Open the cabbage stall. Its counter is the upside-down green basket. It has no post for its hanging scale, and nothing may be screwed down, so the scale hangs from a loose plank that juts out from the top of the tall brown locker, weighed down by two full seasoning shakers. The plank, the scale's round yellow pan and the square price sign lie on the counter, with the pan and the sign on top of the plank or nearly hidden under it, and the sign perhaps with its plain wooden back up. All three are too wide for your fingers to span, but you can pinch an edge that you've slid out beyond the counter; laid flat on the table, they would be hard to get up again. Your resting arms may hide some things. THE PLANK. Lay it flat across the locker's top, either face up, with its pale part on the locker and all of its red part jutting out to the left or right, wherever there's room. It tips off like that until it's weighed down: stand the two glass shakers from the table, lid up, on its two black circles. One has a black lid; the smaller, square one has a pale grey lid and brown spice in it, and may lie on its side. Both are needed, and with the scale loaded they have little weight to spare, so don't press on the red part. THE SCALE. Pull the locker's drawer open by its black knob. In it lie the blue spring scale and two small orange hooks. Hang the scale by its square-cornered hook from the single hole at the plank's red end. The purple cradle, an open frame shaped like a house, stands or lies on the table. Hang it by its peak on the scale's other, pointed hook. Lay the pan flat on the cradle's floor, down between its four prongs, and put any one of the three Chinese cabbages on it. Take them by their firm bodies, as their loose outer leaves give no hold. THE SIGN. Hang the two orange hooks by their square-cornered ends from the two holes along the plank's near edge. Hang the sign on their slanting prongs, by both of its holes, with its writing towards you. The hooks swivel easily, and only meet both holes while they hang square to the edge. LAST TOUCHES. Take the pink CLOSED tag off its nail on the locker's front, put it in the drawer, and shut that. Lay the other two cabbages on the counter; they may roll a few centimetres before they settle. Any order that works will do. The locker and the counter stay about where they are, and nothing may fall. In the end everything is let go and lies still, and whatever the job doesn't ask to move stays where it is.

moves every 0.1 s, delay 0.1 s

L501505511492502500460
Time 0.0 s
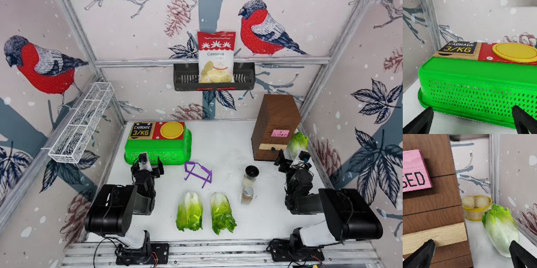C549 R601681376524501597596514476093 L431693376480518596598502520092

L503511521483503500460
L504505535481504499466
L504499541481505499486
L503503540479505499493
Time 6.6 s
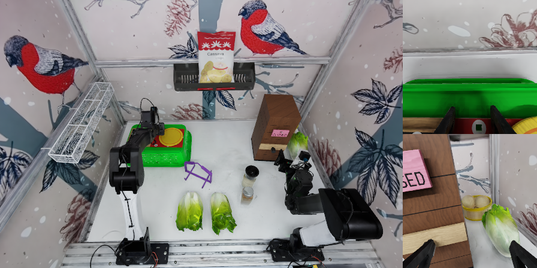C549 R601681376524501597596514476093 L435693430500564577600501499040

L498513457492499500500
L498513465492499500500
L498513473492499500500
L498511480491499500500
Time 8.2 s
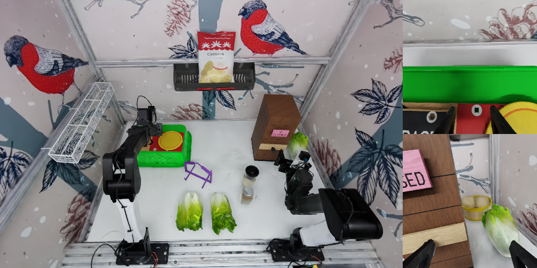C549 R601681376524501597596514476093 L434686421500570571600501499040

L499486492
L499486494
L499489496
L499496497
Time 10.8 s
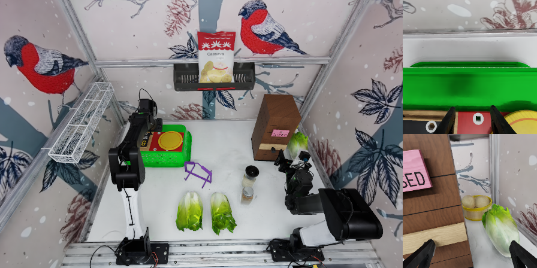C549 R601681376524501597596514476093 L434689428500583556600500499040

L503518501494500501500
L503515496496500501500
L503510497
L503508501
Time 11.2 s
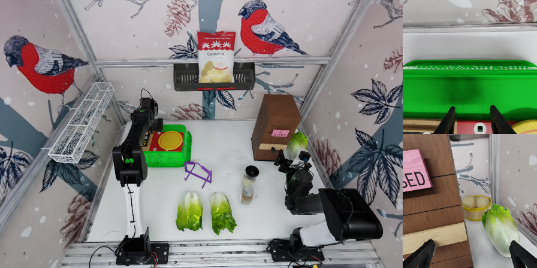C549 R601681376524501597596514476093 L434692427500585552600500499040

L503508503501500501500
L503512502500501501500
L503516500
L503510500
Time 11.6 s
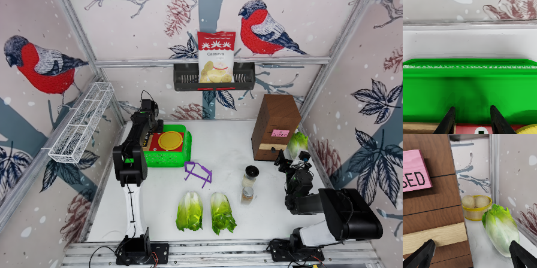C549 R601681376524501597596514476093 L434695427500586552600500499040

L504505501
L504505495
L504506491499500501500
L503506486
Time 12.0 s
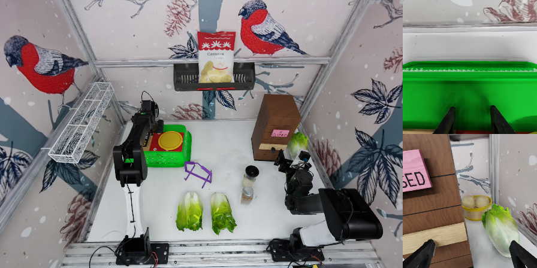C549 R601681376524501597596514476093 L434695429500583556600500500040

L502507481497500501500
L502507477495500500500
L502508474494501500500
L503508472494501500500
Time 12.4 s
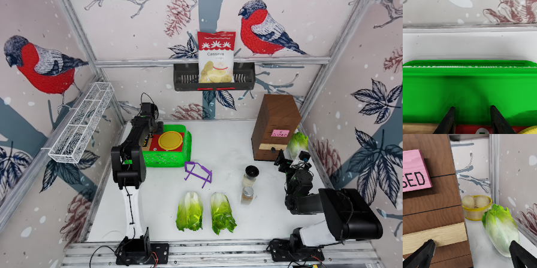C549 R601681376524501597596514476093 L434695426500582558600500500040

L503508471494501500500
L503509468492501500500
L503510468492500500500
L503510473492500500500
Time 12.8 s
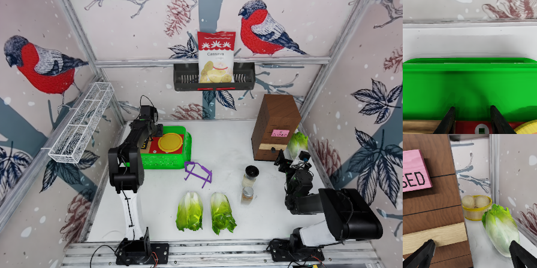C549 R601681376524501597596514476093 L434695421500582558600501499040

L502510478492500500500
L503508482491500500500
L503505482491500500500
L503503482490500500500
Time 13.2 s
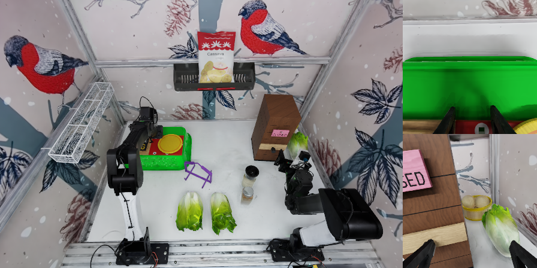C549 R601681376524501597596514476093 L434694420500582558600501499040

L503499483491500500500
L502494484491500500500
L502490486492500500500
L502476492495501500500
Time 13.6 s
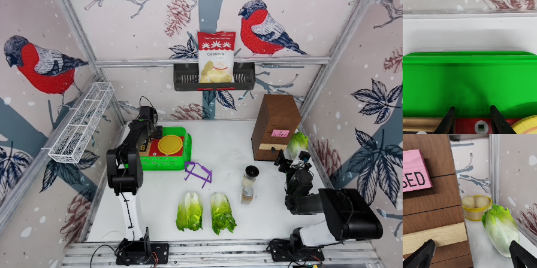C549 R601681376524501597596514476093 L434694417500585553600500499040

L502463498499501500500
L502469500
L502483498
L502498494497500500500
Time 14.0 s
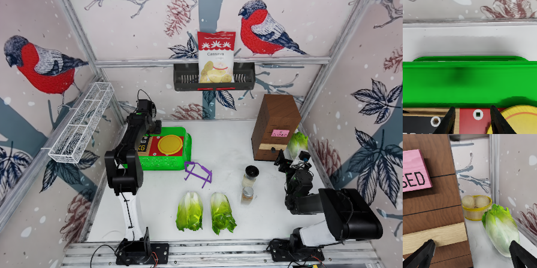C549 R601681376524501597596514476093 L434685418500584554600500499040

L502499495497500500500
L502497497
L502496498
L502496500
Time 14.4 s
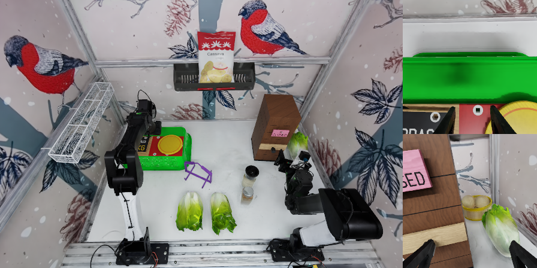C549 R601681376524501597596514476093 L434685416500586551600500499040

L502496501
L502498501
hold
hold
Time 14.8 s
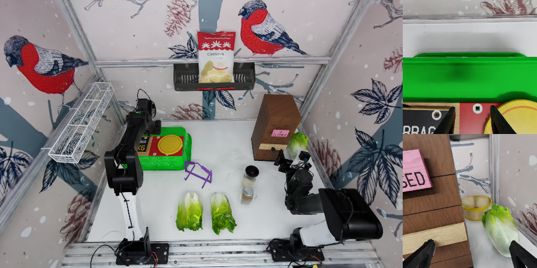C549 R601681376524501597596514476093 L434684417500586552600500499040

hold
R486505497496496500460
R471509494492493500460
R459513491488490500460
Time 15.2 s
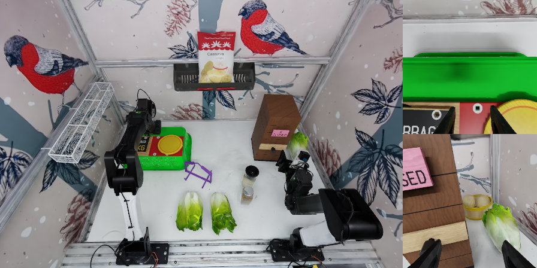C549 R598682376520503598597513480054 L434684416500586552600500499040

R471514492489493500460
R475515492489494499460
R472514492490494499476
R461506491492491499494
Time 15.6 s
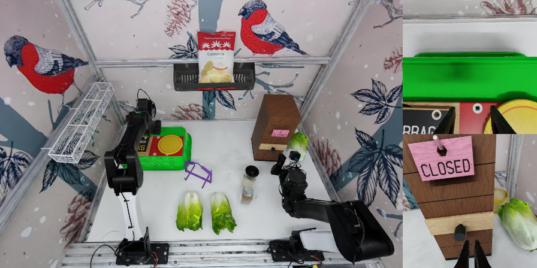C549 R586683374509511599599511490000 L434684416500586552600500500040

R473501493495494500500
R475498494496494500500
R471495495496494500500
R461490495497491500500
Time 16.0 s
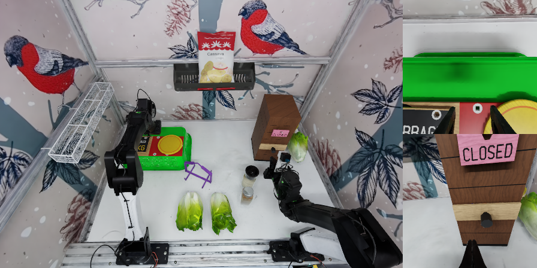C549 R575684371498516599600509501000 L434684417500586552600500500040

R472490498498494500500
R475491498498495500500
R471492496497494499500
R460488495498491500500
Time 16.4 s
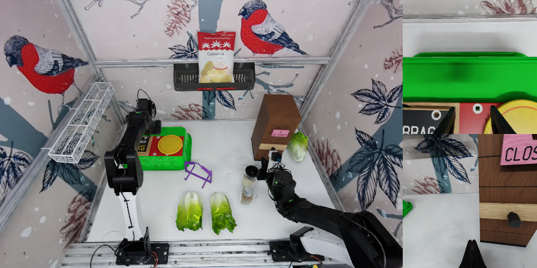C549 R563683369487519597599508511000 L434684417500586552600500500040

R471487497500494501500
R473489498500495501500
R470493497499495500500
R459492497498492500500
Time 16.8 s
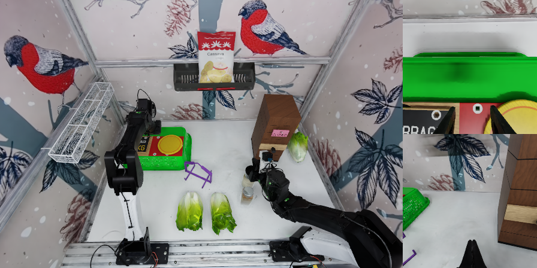C549 R552680367477520595597508522000 L434684417500586552600500500040

R470493499499495500500
R472495499499496500500
R469498498498496500500
R459499497498494499500
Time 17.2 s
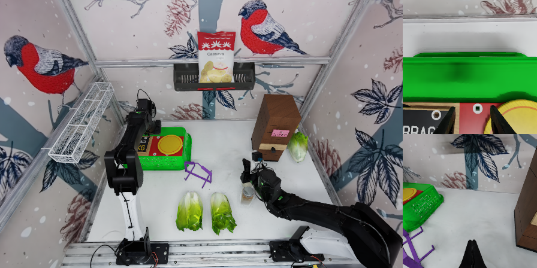C549 R541680365469522592595507530000 L434684417500586552600500500040

R470497499499497500500
R471498499499497500500
R469499498499497500500
R460501496499495500500
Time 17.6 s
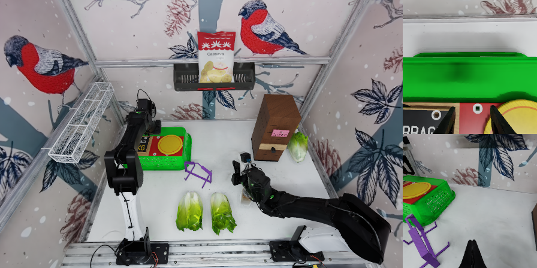C549 R529681364462525589593506537000 L434684417500586552600500500040

R470499497499497500500
R471500497499498500500
R468499497500498500500
R459502495499496500500
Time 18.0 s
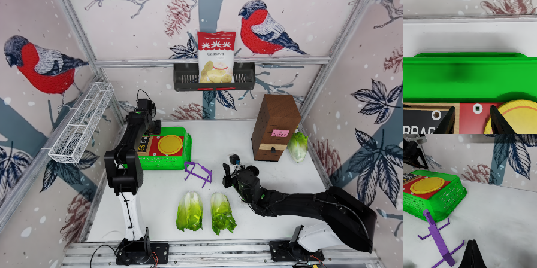C549 R518683362457527586590505543000 L434684417500586552600500500040

R471502496
R472501498499499500500
R469501498500500500500
R458504497499498499500
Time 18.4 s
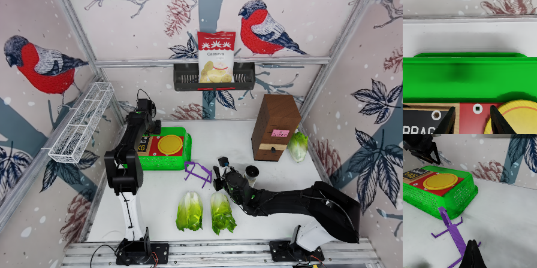C549 R505685359452529583587504549000 L434684417500586552600500500040

R470505497
R472505500499500499500
R470506502499501498500
R459509502499500497500
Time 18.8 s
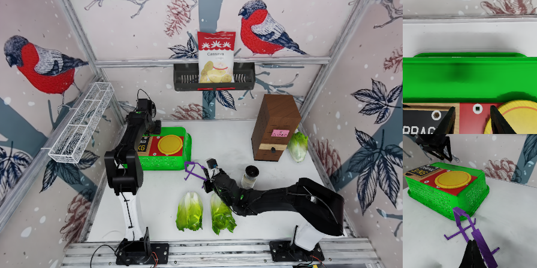C549 R496687359450530581586503551000 L434684417500586552600500500040

R470508500
R473510503499502498500
R471511507499503497500
R461513510499503497500
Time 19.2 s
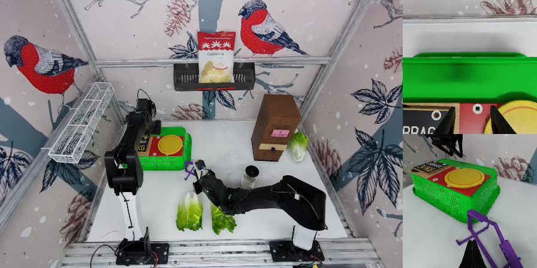C549 R485690359450532580585502553000 L434684417500586552600500500040

R472511505499502497500
R475513506499503497500
R473514509499504498500
R463516513499504498500
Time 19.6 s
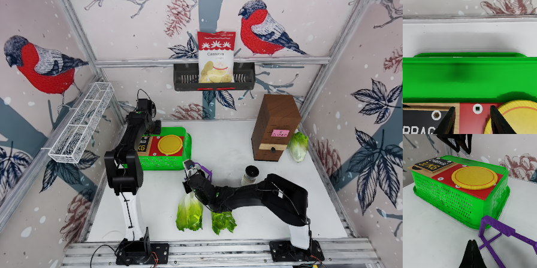C549 R475693362451534580585500552000 L434684417500586552600500500040

R474514507499503498500
R476517507499503497500
R473517509500504498500 L500501500
R464519513500504499500 L500501501
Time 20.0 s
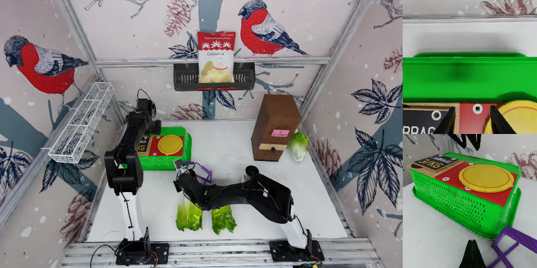C549 R465697365452534581586500551000 L434684417500586552600500500040

R475518507500504498500
R477520507499504498500 L501502505
R475520509500504498500 L503502510
R470519512501504500500 L504502511
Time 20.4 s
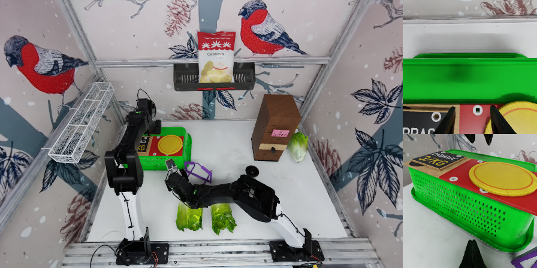C549 R455702368453534582587500550000 L434684419500585553600500500040

R474523515500505499500 L504504515
R478525518500505498500 L505505517499500500500
R484519522500505499500 L504508517
R491516524500504499500 L503513511499500501500
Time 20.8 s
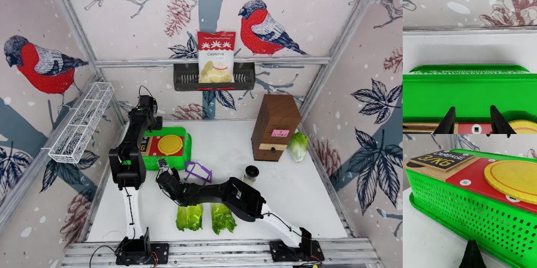C549 R445707373454532583588500548000 L435684426500583555600500499040

R499512525500503498500 L502518504
R503510529500503498500 L501519502497500501500
R504509527 L501515501
R502509523 L501514499
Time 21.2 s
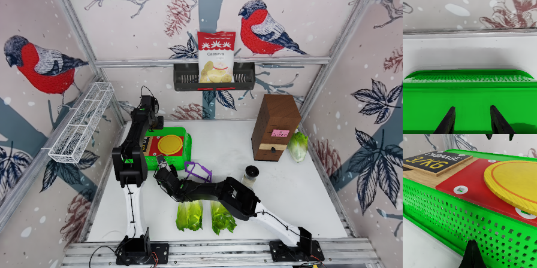C549 R444708381457531585589501545000 L435689428500584554600500499040

R500510516 L501509498
R500512515499499497500 L501504498
R501512516499500497500 L501504498
R503512518499500497500 L501504498
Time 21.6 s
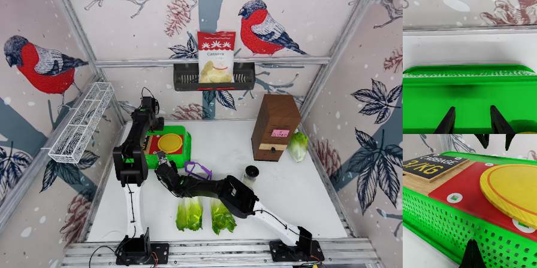C549 R443708384456531584589502546000 L435689428500584554600501499040

R504512519499501497500 L501504498
R505513518499501497500 L501504498
R505513516499501497500 L501504498
R505513514499501497500 L500503498
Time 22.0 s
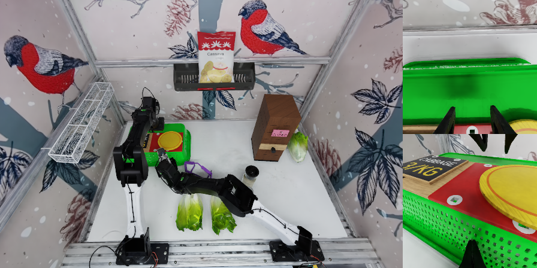C549 R443707389456531584589502546000 L435690428500585553600501499040

R504512513499501497500 L500502499
R504512514499501497500
R504512512499501497500
R505512509499501497500
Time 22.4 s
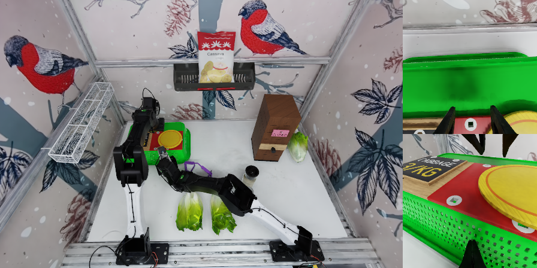C549 R443707391456531584589502546000 L435690428500585553600501499040

R505513507499501497500
R504513506499501497500
R504513506499501497500
R504513506499501497500
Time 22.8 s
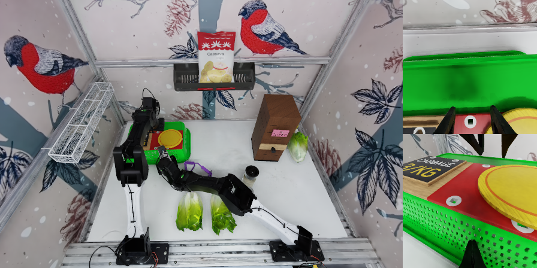C549 R443708391456531584589502546000 L435690428500585553600501499040

R505512505499501497500
R504509504
R503503503
hold
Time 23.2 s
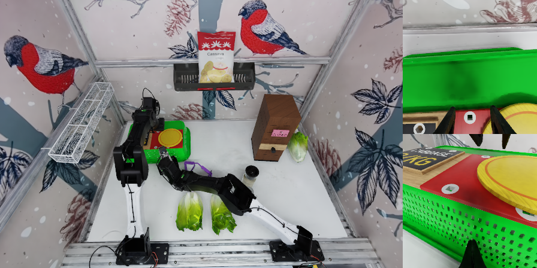C549 R445711392457533584589500545000 L435690428500585553600501499040

R500497500
R499497500
R499497500
R499497500
R499497500
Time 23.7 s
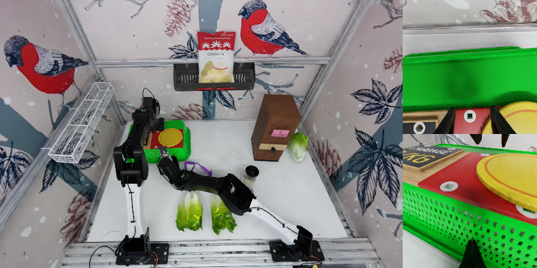C549 R445711393458533584589500545000 L435690428500585553600501499040

R499498500
R499498499
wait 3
L494501504501496499500
L488502508502493499500
L487504511503492500500
L489504513504493500500
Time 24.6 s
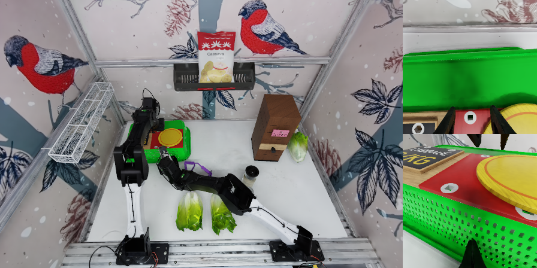C549 R445711393458533584589500545000 L435692429498585552600500502040

L491504512504495500500
L492503510504497500500
L493504507503498500500
L493507504
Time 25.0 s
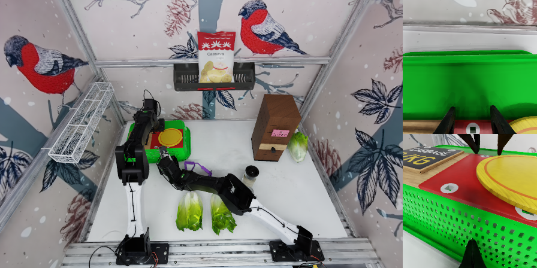C549 R445710393458533584589500545000 L434694430497584553600500505040

L493508502
L494508500
L494505497
L494505493501499500500
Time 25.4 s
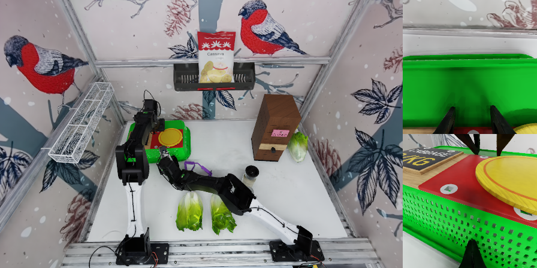C549 R445710393458533585590500544000 L434695432497583556600500505040

L496506488
L498506483
L498507479496499500500
L498507476495499500500
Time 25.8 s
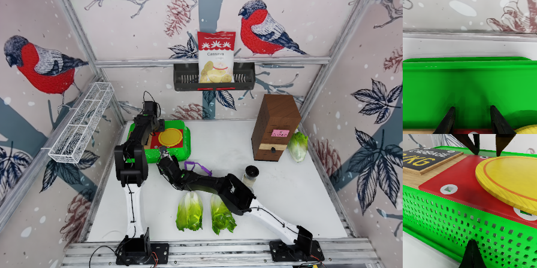C549 R445710393458533585590500544000 L434695431497580559600500505040

L499507474494499500500
L500507473494500500500
L500508472493500500500
L499509470493500500500
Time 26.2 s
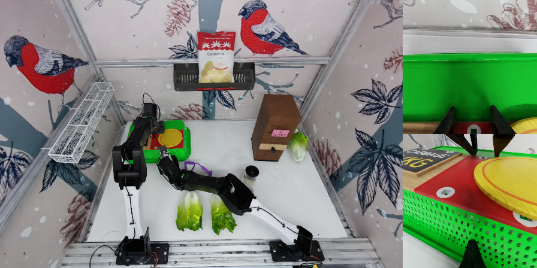C549 R445710393458533585590500544000 L434695428496580560600500506040

L499509474493500500500
L499509478493500500500
L499508481492500500500
L499506481491500500500
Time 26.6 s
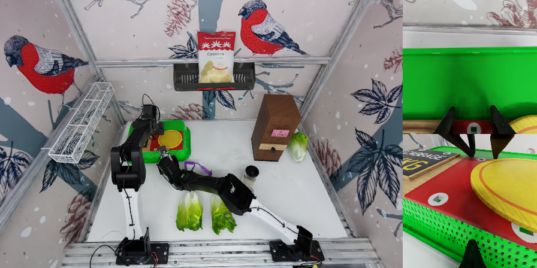C549 R445710393458533585590500544000 L434694426496580560600500506040

L499503482491500500500
L498499483491500500500
L498495484492500500500
L498490487494500500500
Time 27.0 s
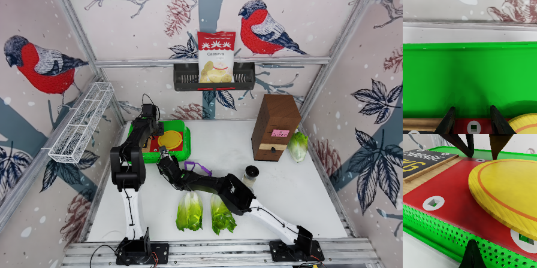C549 R445710393458532585590500544000 L434694424496583556600501506040

L499477492497500500500
L499463498500500500500
L499467501
L499480499
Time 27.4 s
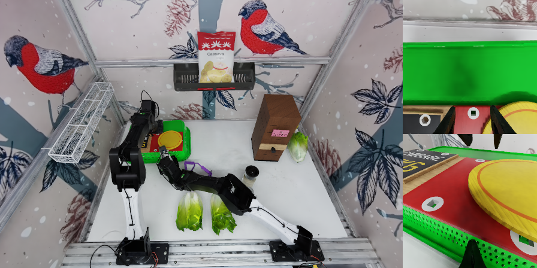C549 R445710393458532585590500544000 L434684424496583556600501506040

L499500494
L498504494
L498502497
L498501498
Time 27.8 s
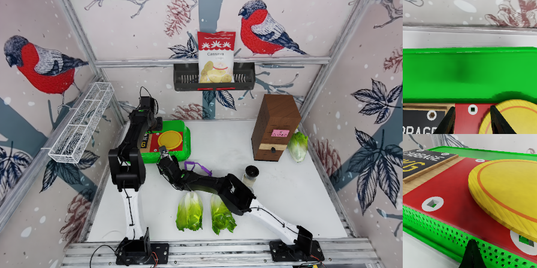C549 R445710393458532585590500544000 L434684423496584555600501506040

hold
hold
hold
R499500487 L500500499500500500488
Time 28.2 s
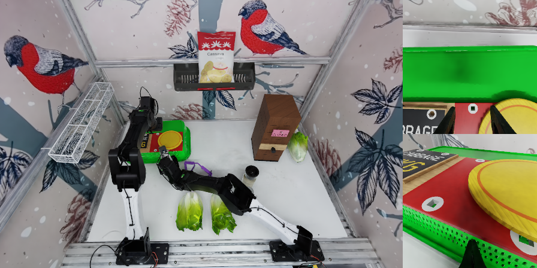C549 R445711393458533585590500544000 L434684422496584554600501506037

R498499473500499501500 L500500499500500500488
R502497465497495496500 L500500499500500500493
R501480460495491494500
R508470469490488490500
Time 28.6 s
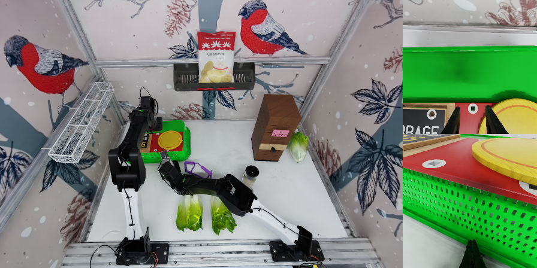C549 R447717385458539582588496548000 L434684422496584554600501506028

R515456483488487488500
R521445493487486488500
R528444499486486487500 L500498501
R526460498488489488500 L500497501
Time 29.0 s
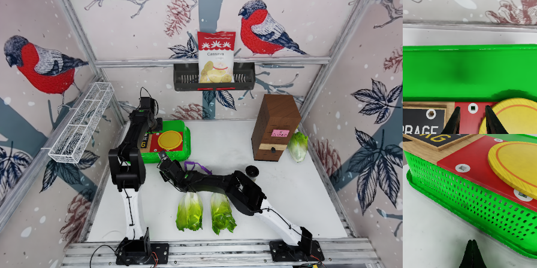C549 R451705381453552571581493559000 L434685422496584554600501506028

R526467495487489487500 L499496502502501501500
R525466492487488487500 L499494503503502503500
R526457489487486488500 L498493503505503504500
R519456490491489493500 L498491503505502504500
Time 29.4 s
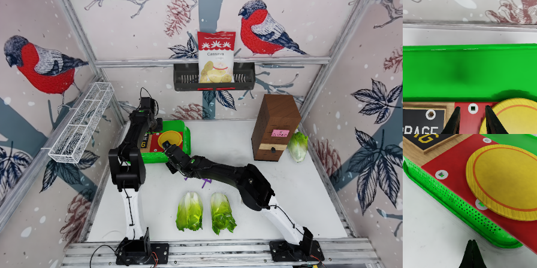C549 R459700382455568559574491567000 L434686422496584554600502505028

R523450492494489495500 L498487499506504507500
R527450492495489495500 L499479497509506511500
R531449491494487493500 L499475494511508513500
R526450493496489495500 L499473497511507512500
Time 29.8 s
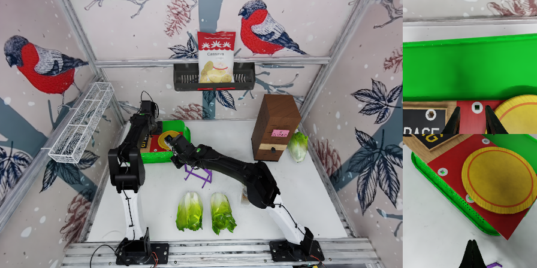C549 R467690382455575549566491574000 L433688418492583555600509500028

R530451490499488496500 L501472497512508513500
R536457484500486494500 L502476494511509515500
R541460481501485493500 L502480487510509516500
R543467478501484492500 L503479487510510517500
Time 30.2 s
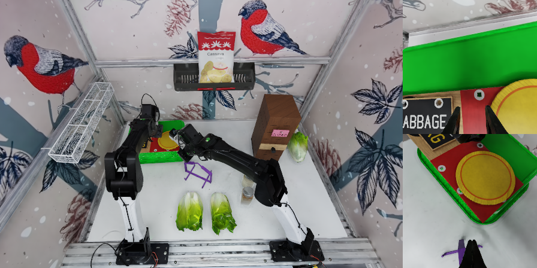C549 R477679381454577545557487581000 L434687413487580559597522492028

R545478476501483491500 L502477488511510518500
R544486473501483490500 L502476489512510518500
R542491470499482490500 L502477490511509518500
R541491468498482491500 L502478490511509517500
